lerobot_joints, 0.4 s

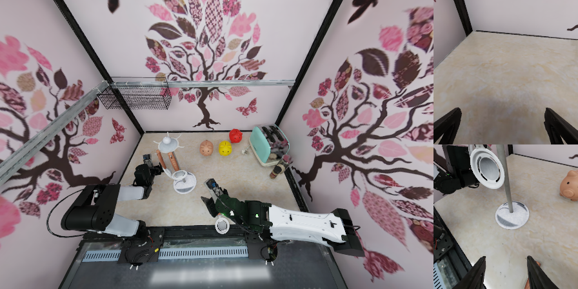R joints 77 53 40 -19 22 24, 136 -22 207, 55 67 -50, 70 -70 -15, 48. L joints -1 91 21 48 -9 -3, 387 335 84, 91 17 -37, 18 -98 -2, 95. Camera -58 -59 799, 64 -2 -77, -2 -100 0
{"right_j1.pos": 76.5, "right_j2.pos": 52.7, "right_j3.pos": 39.7, "right_j4.pos": -19.0, "right_j5.pos": 22.2, "right_j6.pos": 23.9, "right_grip.pos": 51, "left_j1.pos": -1.3, "left_j2.pos": 91.1, "left_j3.pos": 20.8, "left_j4.pos": 48.4, "left_j5.pos": -9.4, "left_j6.pos": -3.5, "left_grip.pos": 100}

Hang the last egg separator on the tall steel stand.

{"right_j1.pos": 74.2, "right_j2.pos": 64.3, "right_j3.pos": 49.5, "right_j4.pos": -40.8, "right_j5.pos": 19.6, "right_j6.pos": 39.3, "right_grip.pos": 51, "left_j1.pos": -1.3, "left_j2.pos": 91.1, "left_j3.pos": 20.8, "left_j4.pos": 48.4, "left_j5.pos": -9.4, "left_j6.pos": -3.5, "left_grip.pos": 100}
